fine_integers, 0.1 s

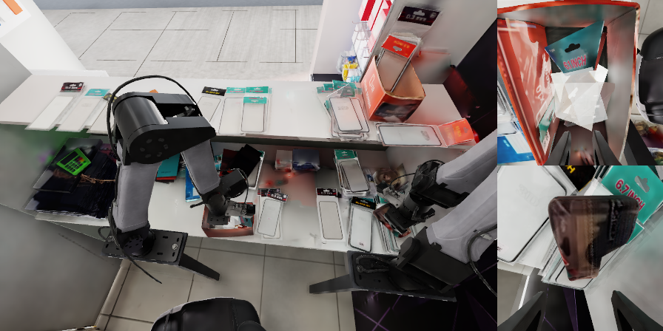R 179 -435 -224, -2 -25 -97, 52 -83 20, 66. L 143 149 -240, 2 -2 -100, -100 -8 -2, 23. Camera -83 -8 474, 52 11 -84, 12 -99 -6
17928,-43455,-22360,27928,7848,-1240,6604,14302,14925,-23953,-23049,21341,-380,2324

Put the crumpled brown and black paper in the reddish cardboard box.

17928,-43455,-22360,27928,7848,-1240,6642,13902,15494,-21549,-22975,21285,171,2440
